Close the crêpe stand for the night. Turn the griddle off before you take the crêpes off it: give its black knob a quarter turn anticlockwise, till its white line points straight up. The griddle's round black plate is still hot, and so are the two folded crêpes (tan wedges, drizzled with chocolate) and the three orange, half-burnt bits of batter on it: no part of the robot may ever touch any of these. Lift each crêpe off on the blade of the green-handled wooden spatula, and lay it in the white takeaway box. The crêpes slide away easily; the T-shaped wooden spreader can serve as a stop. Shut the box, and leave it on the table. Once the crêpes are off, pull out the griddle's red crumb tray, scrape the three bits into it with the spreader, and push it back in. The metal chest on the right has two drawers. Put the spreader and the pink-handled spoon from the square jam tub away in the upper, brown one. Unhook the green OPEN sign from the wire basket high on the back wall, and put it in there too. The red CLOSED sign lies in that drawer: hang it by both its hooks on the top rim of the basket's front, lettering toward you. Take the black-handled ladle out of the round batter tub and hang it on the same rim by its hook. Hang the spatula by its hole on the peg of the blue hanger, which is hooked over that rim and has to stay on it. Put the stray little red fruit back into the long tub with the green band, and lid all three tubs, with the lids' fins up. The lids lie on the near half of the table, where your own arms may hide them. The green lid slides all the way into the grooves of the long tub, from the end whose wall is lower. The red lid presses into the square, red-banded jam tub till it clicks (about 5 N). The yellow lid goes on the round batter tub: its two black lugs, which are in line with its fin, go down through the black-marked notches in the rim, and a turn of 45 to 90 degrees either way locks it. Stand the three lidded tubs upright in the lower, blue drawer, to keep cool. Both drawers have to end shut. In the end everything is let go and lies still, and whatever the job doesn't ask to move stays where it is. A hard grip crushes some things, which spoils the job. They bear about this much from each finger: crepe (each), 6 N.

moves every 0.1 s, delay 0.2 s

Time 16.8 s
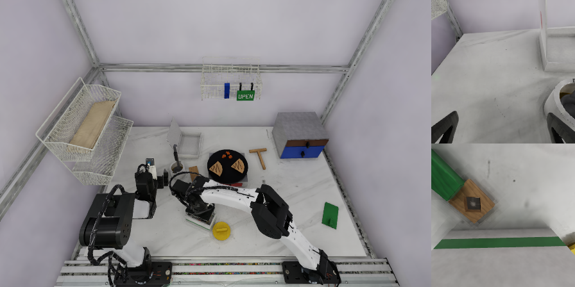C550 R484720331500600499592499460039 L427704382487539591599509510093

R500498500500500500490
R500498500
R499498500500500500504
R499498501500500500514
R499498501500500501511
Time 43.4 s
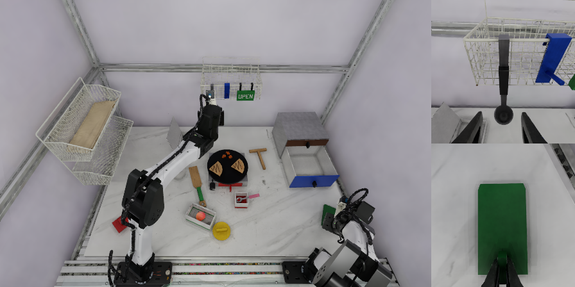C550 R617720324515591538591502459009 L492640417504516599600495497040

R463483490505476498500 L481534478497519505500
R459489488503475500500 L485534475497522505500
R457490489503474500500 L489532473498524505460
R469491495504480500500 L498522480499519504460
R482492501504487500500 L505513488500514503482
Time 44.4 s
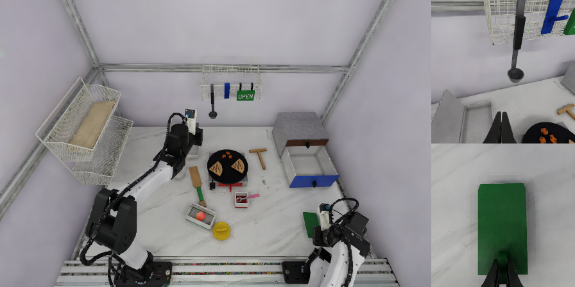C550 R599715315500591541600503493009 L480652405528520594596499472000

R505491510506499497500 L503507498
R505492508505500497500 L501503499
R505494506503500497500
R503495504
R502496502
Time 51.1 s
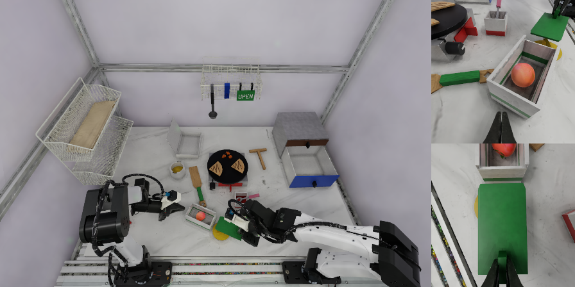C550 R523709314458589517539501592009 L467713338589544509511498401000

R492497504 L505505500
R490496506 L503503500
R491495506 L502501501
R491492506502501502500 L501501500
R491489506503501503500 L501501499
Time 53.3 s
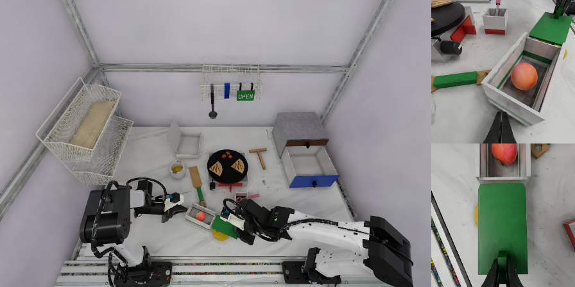C550 R519710316459589517539500592009 L469715338589544510512499401000

R492500505
R492500505
R491500505
R489499506
R487498506
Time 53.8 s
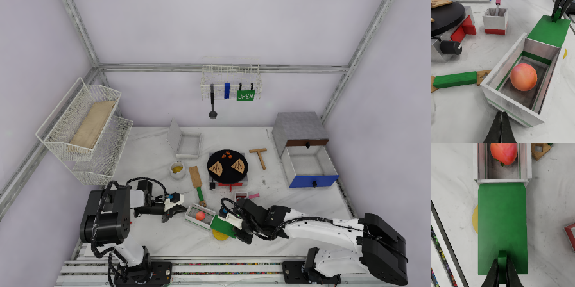C550 R518711317459590517539500592009 L469715338589544510512499401000

R486497506
R484495506502500503500
R484493507502501504500
R481492508503501505500
R479491509503500506500
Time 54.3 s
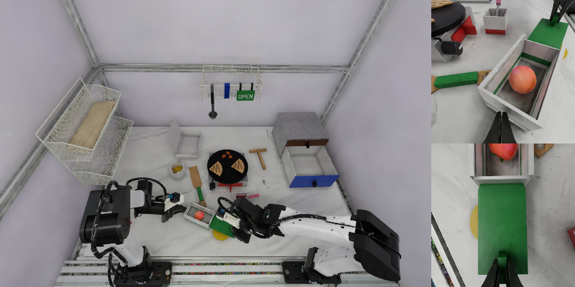C550 R517712317462591516539500592009 L469715338589544511512500401000

R477490509503500506500
R478489509504500507500
R478488509504500508500 L500501498
R479487509504500509500 L500501498
R479487509504500509500
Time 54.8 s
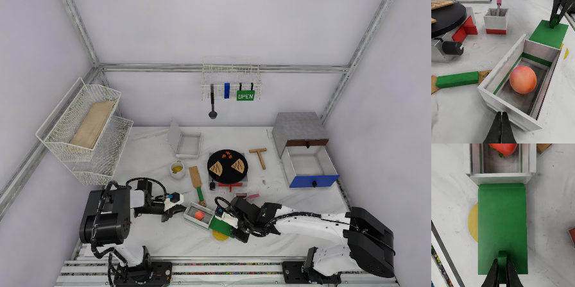C550 R516713318465593515540500592009 L469715338589544511512501401000

R478487509504500509500
R478487509504500509500
R479488509504500509500
R480488508505500509500 L501501498
R481488508505499509500 L502500497
R481488508505499509500 L502500497
R482488508504499509500 L502501498
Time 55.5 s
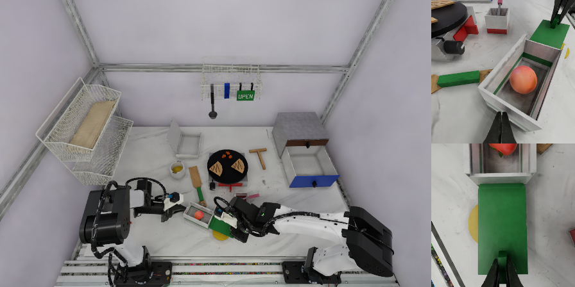C550 R516713317466593515541500591009 L468715339589544512513501401000

R482488509504499509500 L502500498
R482488509504499509500 L501500498
R482488509504499509500 L501500498
R482488508504499509500 L501501498
R482488508504499509500 L501501498
R482488509504499509500 L501501498
R482488509504499509500 L501500498
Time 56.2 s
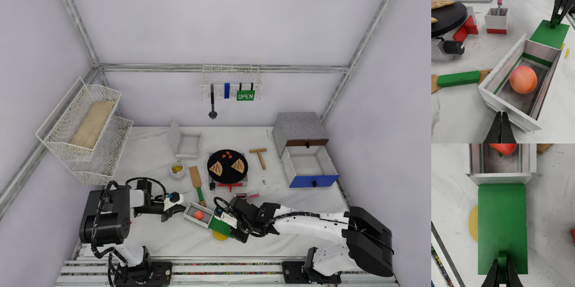C550 R516713317466593515541500591009 L468715339589544511512500401000

R500500500500500500500 L501500498
L501500498
L501501498
L501500498
R505496498501500503500 L501500498
R510492496503500506500 L501500498
R516488494504499508500 L501500498
R519485493505499509500
R518489494503499506500 L498500503
R519499493 L497500506
R523509491498500497500 L497499507503499500500
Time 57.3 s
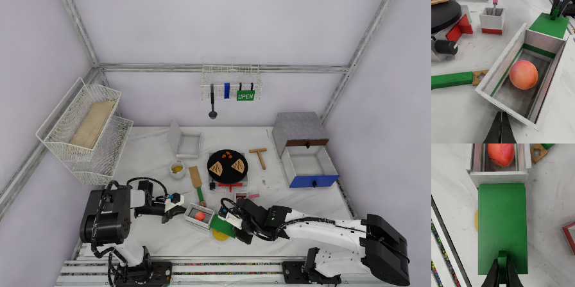C550 R517706317455587520540499592009 L469715336589544508511496401000

R527514489497500494500 L497499507504499500500
R530516487496500492500 L497499507504499500500
R529518487495499491500 L498499507504499501500
R530523487494499489500 L498500506503500501500
R530525486494500488500 L498500506
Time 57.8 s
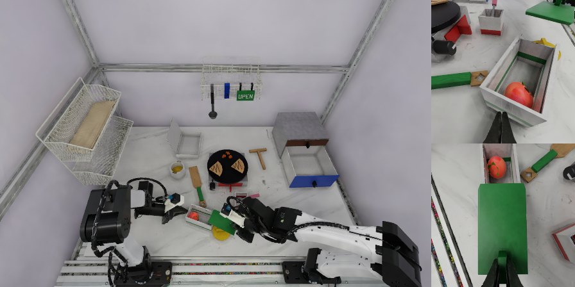C550 R516701317449582523540499592009 L470715336590543508511497401000

R530525486494499488500 L498500504
R530526486494499488500 L498499504
R530526486494499488500 L498500503
R527523486494499489500 L499500502
R521516489495499491500
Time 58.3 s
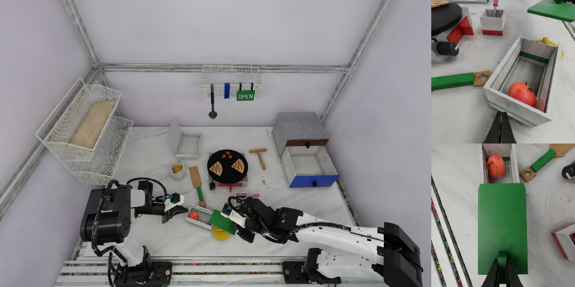C550 R519704316451584523540499592009 L469715337590543509511499401000

R515510492496499493500
R510507494497500495500
R507505496498500497500
R504503497
R501501498
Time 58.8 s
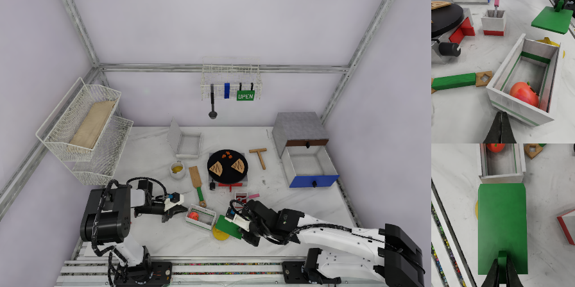C550 R523707314457588519540499592009 L469714338590543509511499401000

R500500500
hold
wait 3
R498500505500497500500 L499501496500496500500
R498501508501494501500 L499501494500493500500
R498501511501493501500 L499500492501492500500
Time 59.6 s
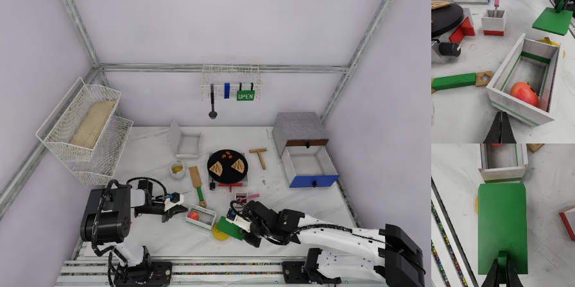C550 R524708314457588518539500592009 L469715338590543509511499401000

R496501507501493500500 L499498497502494501500
R492502505501494500500 L499498503502496501500
R489501504501496501500 L499499503501497501500
R486499506
R485497507
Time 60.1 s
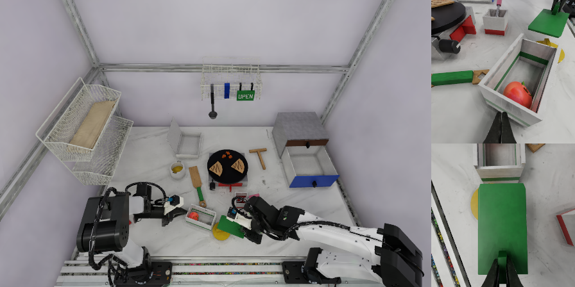C550 R525709316457589516534499594009 L469715336589543515517498401000

R486496506
R487494506
R488492505502499503500
R489492505
R489492505
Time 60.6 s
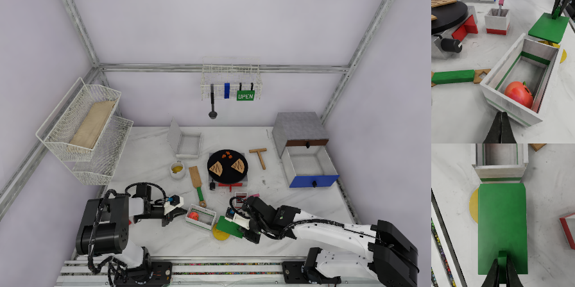C550 R524710317457589516534500594009 L469715336588544516518499402000

R490493505
R491494504
R495497502
R498499500
hold
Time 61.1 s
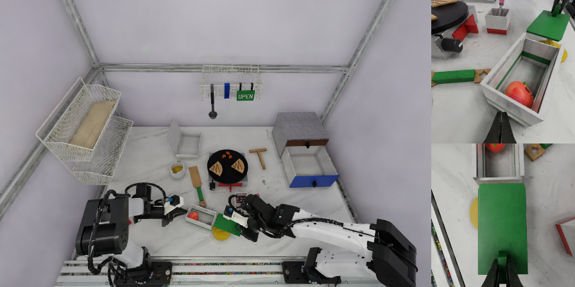C550 R521708318455588517534499594009 L469715336588544516519499402000

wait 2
R498501499
R496502499
R494502499500499500500
R494502500
R494501501
R495501502
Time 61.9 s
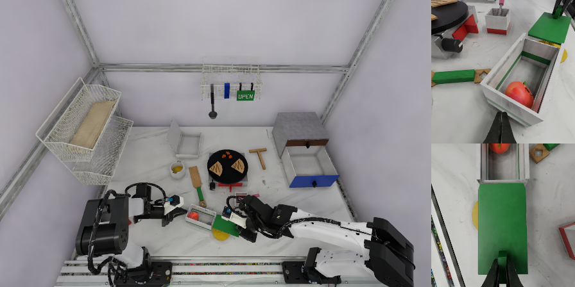C550 R520709317455588516532499595009 L469715336588544516519499402000

R495501503
R495501503
R495502503
R495503503
R494503504
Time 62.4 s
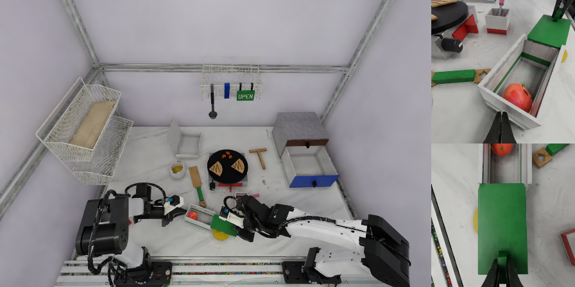C550 R517709318455588516531499595009 L469715336588544516519499402000

R493503505
R493502505
R494502505
R496502504
R497501504
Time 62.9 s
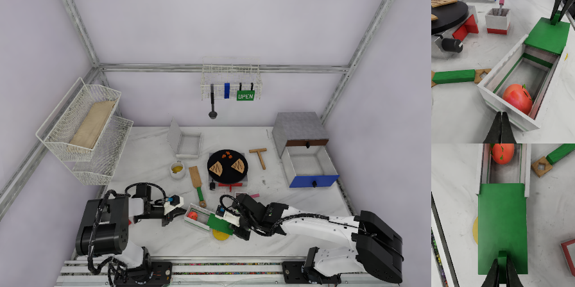C550 R514709319454587516530499595009 L469715336588544516519499402000

R496501505
R496501505
R497501504
R499501503
R501502502
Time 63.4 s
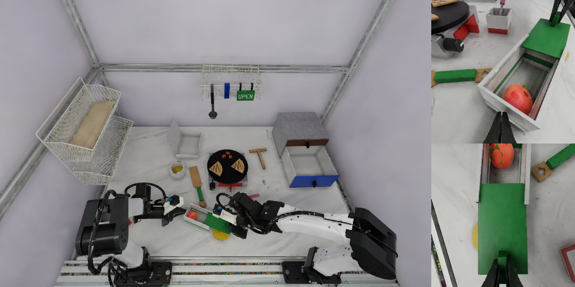C550 R512709320454588515531499595009 L469715336588544517519499402000

R501502502
R501502502
R501501502
R501501502
R502501502
R502501502
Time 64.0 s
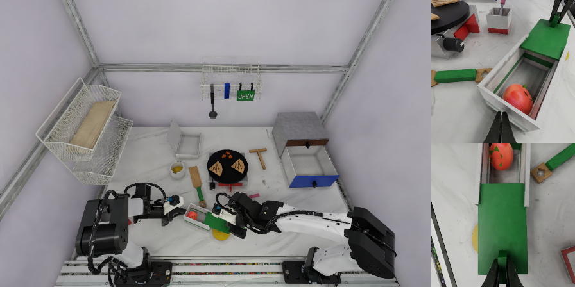C550 R511709320454588516531499595009 L469715336588544517519499402000

R502501502
R502501501
R502501501
R502501501
R493501503
R485500505499501499500
R478500508499502499500
R476500506
R477500505499502500500
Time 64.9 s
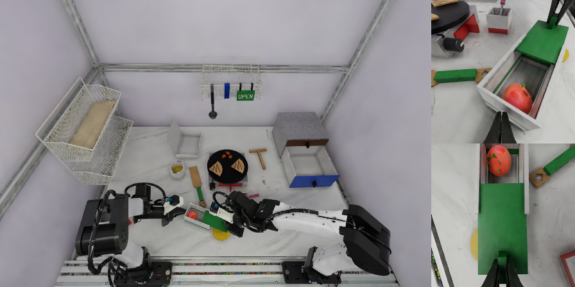C550 R507709323455588517533499594009 L469715336588544517519499402000

R477500504
R478500504499502500500
R479500503
R486500501
R489500500
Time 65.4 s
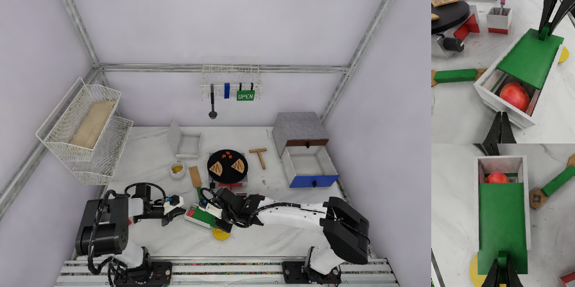C550 R498709326456588518536499593009 L469715336588544517519499402000

R490500499
R489500500
R490500499
R491500498
R491500498
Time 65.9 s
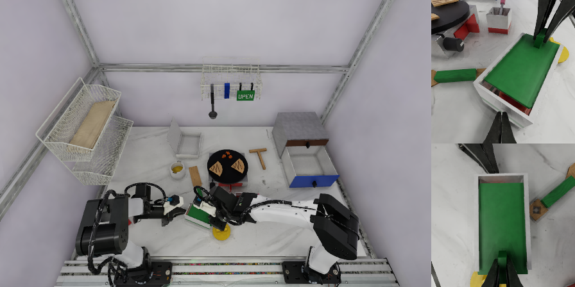C550 R494709328457588519537499593009 L469715336588544517519499402000

R490500499
R491500499
R491500499
R491500498
R492500498
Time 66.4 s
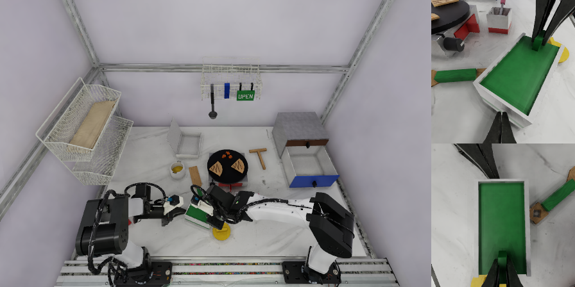C550 R492709328458589518537499593009 L469715336588544517519499402000

R492500498
R492500498
R492500498
R492500499
R492500499
R492500499
R492500499
R492500499
R492500499
R492500499
R492489499 L492495505500502499500
R493477499 L483490510500503500500
R500464502501500503500 L478487512500501501500
R510455504500502502500 L477487510500499503500
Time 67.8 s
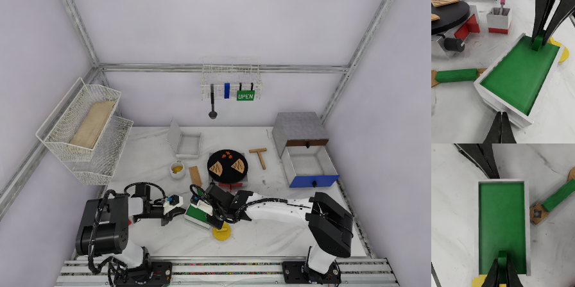C550 R491708329458589518537499593009 L468713337589544515517500401000

R518455505500503501500 L481491503499498503500
R527451508500505502500 L489496499498494506500
R534449513500507502500 L495499497499489509500
R537451514500508502500 L498501497500486511500
R539454513500508502500 L498504502499481514500
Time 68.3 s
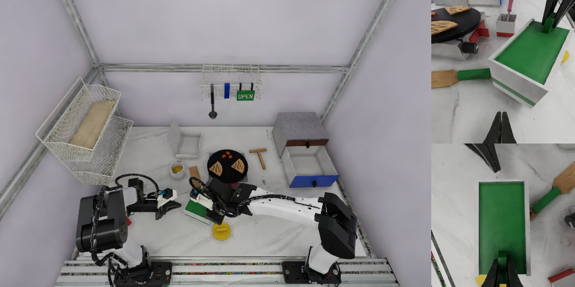C550 R495697331459589520541499591009 L463708339587545519521501402000

R541457511500508502500 L498506509499477515500
R533466506500506502500 L495506513499479513500
R533466506500506502500 L494504518500475514540
R535466506500506502500 L494504521500472515540
R541464509501508502500 L498503520501469516528
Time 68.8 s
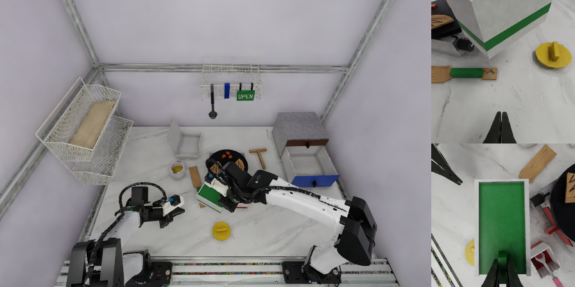C550 R506687338462589524551499586009 L467708335578554531535504406014

R544462509501509503500 L497500525502465517500
R545464507501509503500 L496499532503462516500
R545467506501508502500 L495497536505459516500
R546471506501508502500 L495494541507457516500
R546473505501508502500 L497487546510457515500
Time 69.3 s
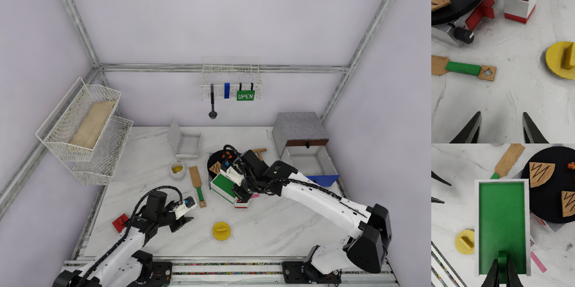C550 R523678345467589530565498576009 L476712332555572543552510415042

R546475503501508503500 L501480552513456514500
R545476502501507503500 L505474554516457512500
R544477502501507503500 L507473552518458511500
R544479501501507503500 L507475548517459511500
R544480501501507503500 L507479544516460512500
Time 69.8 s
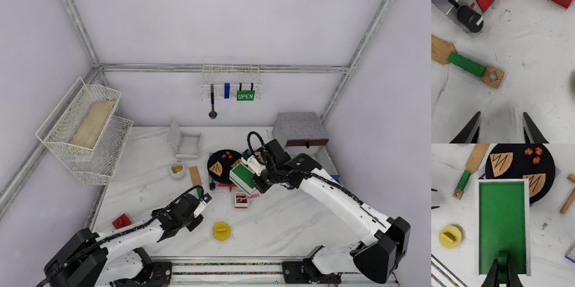C550 R541673351472590535576498564009 L484713340522580556572525435042

R543480500501507503500 L508482540515461512500
R542480500501507503500 L508483537515462513500
R540481501502507503500 L507485534514464514500
R540482501502506503500 L506486532514465516500
R539483501502506503500 L505487530514466517500
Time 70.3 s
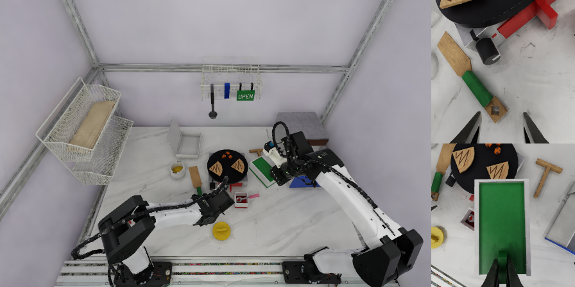C550 R557671356478590538585499552009 L495713349492579561583539460042

R539484502503506503500 L505488527513468519500
R537485503503505502500 L504488525513469520500
R536488504502505502500 L493487518512477517500
R535490505502505503500 L481486512511486514500
R535495508501505503500 L473483507510492512500
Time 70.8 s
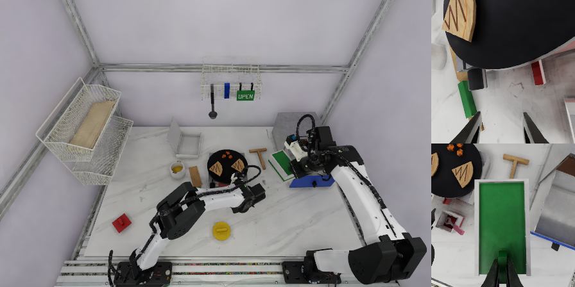C550 R575668361485589542592498538009 L508714358462574555586551491042

R535498509500505503500 L481483511511496509500
R533498511501504503500 L486484514511498507500
R533497512502504503500 L489485515511499506500
R532497513503504502500 L491487514510499506500
R533497516504504502500 L494488512509500505500
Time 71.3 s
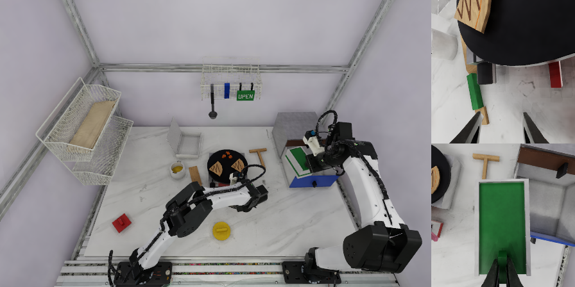C550 R592670366490590542597499525009 L503713356454571554582557496042

R532498518505504502500 L496490510507500504500
R533499519505504502500 L498493509505500502500
R532499520505504502500 L499496506503500501500
R531499520505504502500 L500499503
R520495514505502502500
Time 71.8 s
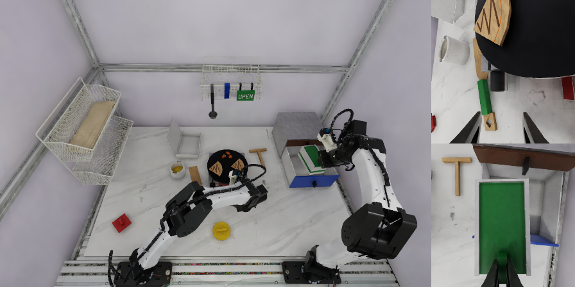C550 R608674373495591542599499514009 L502710359451565558580560501042

R517495512505501502500 L502502500
R515494510505501502500 L501503499
R516494511505501502500 L501503499
R514494509505501502500 L500503499
R510493507505500502500 L501503499
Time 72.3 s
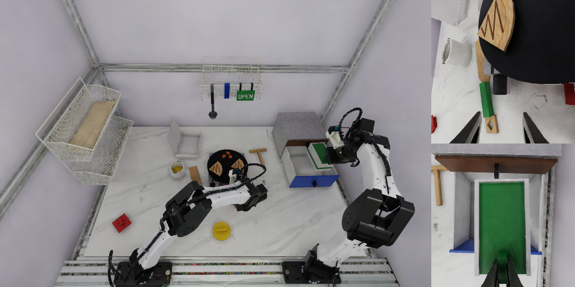C550 R617676379498590543600499507009 L502709359451564559580560501042

R507492506505499502500 L501502499
R506491506505499502500 L501502499
R506491505505499502500
R506492505504499502500
R505492504504499502500
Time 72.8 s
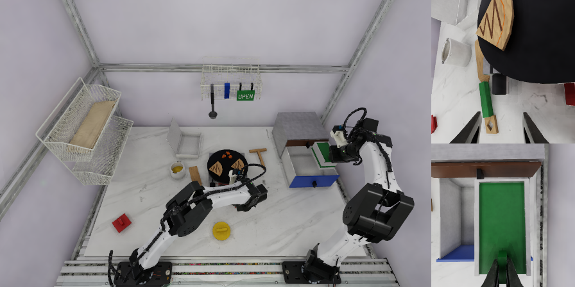C550 R622678381499590544600499504009 L502710359451564559580560501042

R505492504504499502500
R502491502504499502500
R500490501504498502500
R499489501504498501500
R498489500504498501500
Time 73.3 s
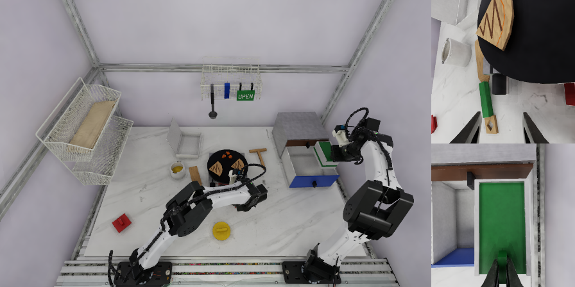C550 R624679382500590544600499503009 L502710359451564559580560501042

R498490500504498502500
R498490500504498502500
R498490500503498501500
R498491500503499501500
R498492499
R498495498
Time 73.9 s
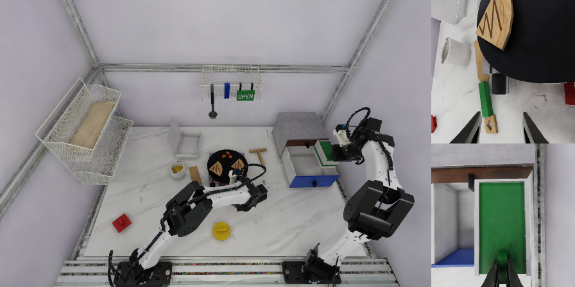C550 R624678383498589546600500504009 L502710359451564558580560501042

R499495498
R499496498
R499496498
R499496498
R499497498
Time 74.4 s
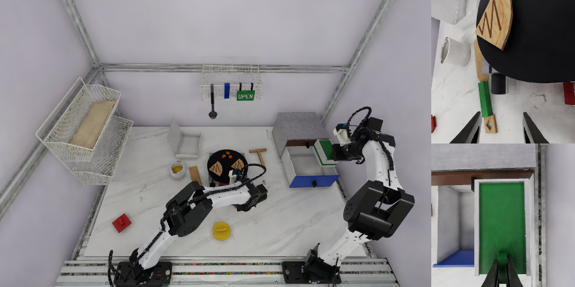C550 R624677383497589546600501504009 L502710359451565558580560501042

hold
R500502499
R500503499
R500503499
R500503499
R500503499
R500503499
R500503499
R500502499
R500511499 L493506506
R500519499 L487512513501500501500
R501526499 L482517517
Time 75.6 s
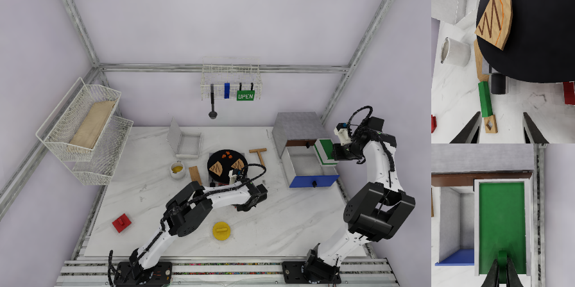C550 R624676383498588547600500504009 L502710359451565559580560501042

R502526501500500499500 L481516520
R504522505502500498500 L485513519
R504521506503500497500 L489510517503501500500
R505523506503500497500 L494505512503502500500
R505524505503500497500 L497500508503502500500
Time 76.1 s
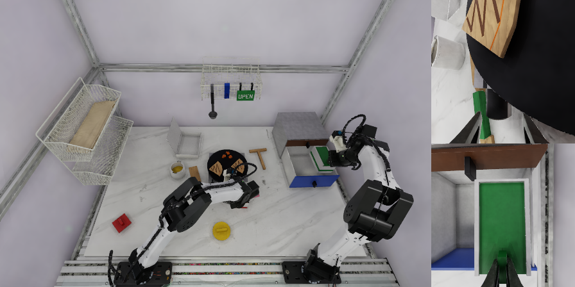C550 R623687381496590543600503504009 L495718365450565556580561501042

R505523505503500497500 L498498505503501500500
R505524506503500497500 L498498503
R506523506503500497500 L497498502
R506524505502500497500 L497498502
R506518505502500497500 L497498501
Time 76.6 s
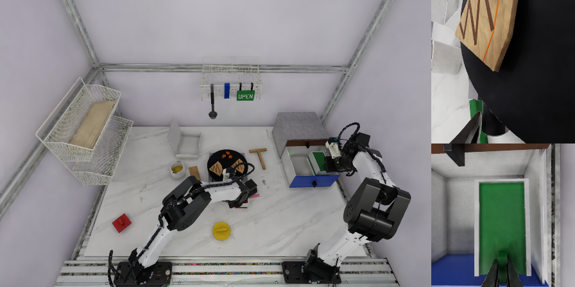C550 R623697381496590544600502504009 L495719367451565558580561500042

R505518505 L497498501
R505519504 L497498500
R505520503 L498498500
R504521503 L498498500
R504520503 L499498499
